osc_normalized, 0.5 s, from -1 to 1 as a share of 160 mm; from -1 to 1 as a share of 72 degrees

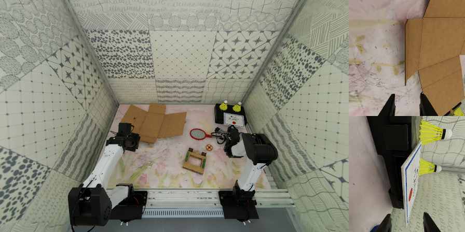R 435 -383 70, 89 -39 -24, 23 -6 97, 38. L 292 285 131, 49 -12 -86, 84 -19 51, 29. Camera -94 53 859, 63 0 -77, 0 -100 0

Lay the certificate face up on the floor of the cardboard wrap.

[0.175, -0.075, -0.045, -0.004, -0.010, -0.005, 0.16, 0.000, 0.000, 0.000, 0.000, 0.000, 0.000, 0.35]
